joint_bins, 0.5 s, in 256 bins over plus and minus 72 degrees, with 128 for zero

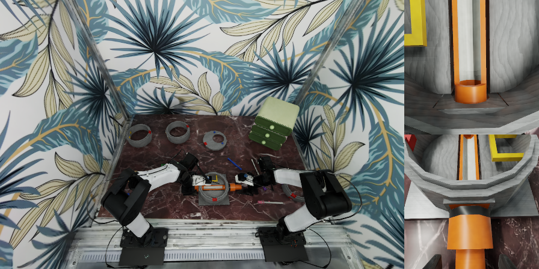R joints 9 92 33 -19 -49 -75, 221 -141 29, 0 77 -64, 100 0 -1, 51. L joints -36 94 49 -33 15 51, 217 88 27, -2 -34 -94, -100 0 2, 59. Camera -99 68 890, 61 -2 -79, -1 -100 2

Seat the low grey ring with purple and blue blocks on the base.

118 123 135 105 128 114 147 140 117 135 108 135 134 172
